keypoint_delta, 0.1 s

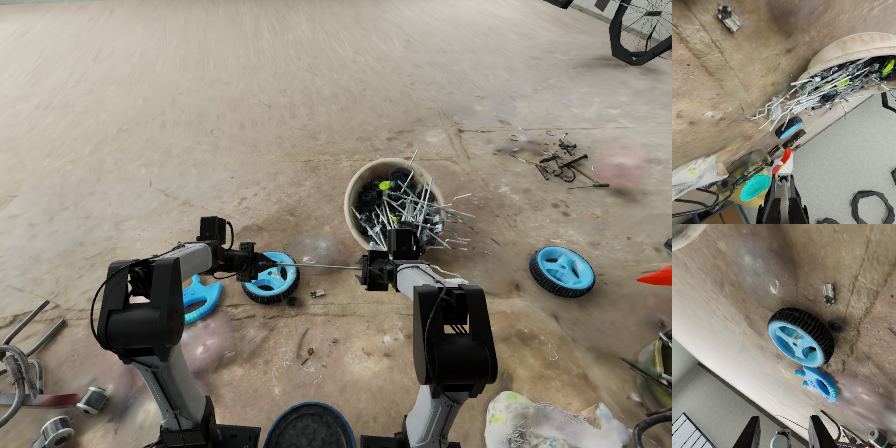R 69 744 496, -50 70 51, -6 56 -83, 31. L -171 734 508, 72 60 34, 6 -55 83, 6. Camera 1009, 0 75 67, 100 0 0

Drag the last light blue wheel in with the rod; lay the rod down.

R500499501498501496498496504 L500500500499504495500497505
